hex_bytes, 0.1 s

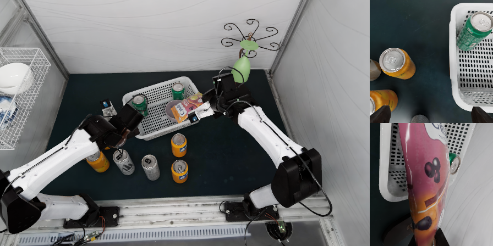R 87 673 533, -33 69 64, -47 -71 52, 10. L -246 685 410, -26 75 60, 91 -1 41, 85. Camera 892, 0 84 54, 100 0 0

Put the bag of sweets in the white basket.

87E87485683682A7CAFFF80080080080080080007D
